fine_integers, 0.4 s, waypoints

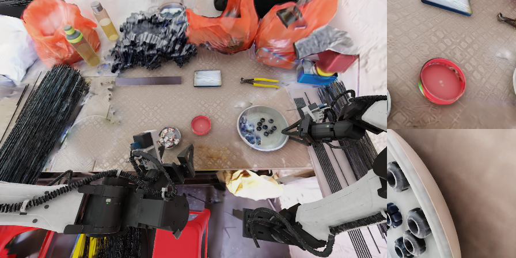R 310 -351 24, 18 64 -75, -20 -72 -66, 27. L 163 21 170, 89 -19 -42, 0 -92 40, 94. Camera 42 -73 593, 40 11 -91, 13 -99 -6
31039,-35118,2433,-23984,3243,-1325,2722,16325,2088,17020,23694,3011,14400,9364

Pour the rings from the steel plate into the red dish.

31018,-35129,2430,-23980,3249,-1311,2694,16194,2026,17365,23374,3222,13916,9372
